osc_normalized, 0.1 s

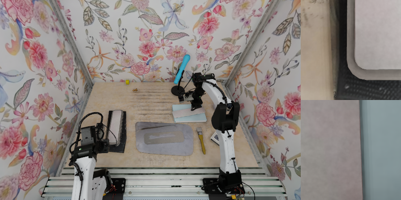R 474 -203 84, 2 17 -99, 99 16 5, 77. L 185 331 106, 50 2 -87, 3 -100 0, 38. Camera -124 67 863, 64 1 -77, 0 -100 -1

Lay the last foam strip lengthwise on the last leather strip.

[0.000, 0.000, 0.000, 0.004, 0.003, -0.005, -0.70, 0.000, 0.000, 0.000, 0.000, 0.000, 0.000, 0.17]
